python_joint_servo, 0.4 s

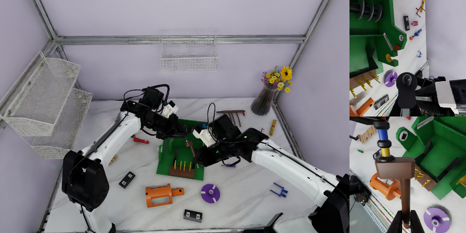R joints 38 82 70 -48 -21 17, 243 -39 189, 15 56 -81, 47 -76 -44, 9. L joints -25 103 95 -53 45 -30, 329 15 236, 0 -78 -62, -14 -61 78, 10. Camera -116 60 878, 64 -2 -77, -2 -100 0
right.servo_j([0.656, 1.433, 1.225, -0.830, -0.365, 0.299])
right.gripper.move(0.009)
left.servo_j([-0.443, 1.794, 1.657, -0.932, 0.777, -0.521])
left.gripper.move(0.010)

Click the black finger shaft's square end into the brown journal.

right.servo_j([0.651, 1.434, 1.245, -0.734, -0.351, 0.303])
right.gripper.move(0.000)
left.servo_j([-0.463, 1.819, 1.683, -1.058, 0.812, -0.458])
left.gripper.move(0.008)
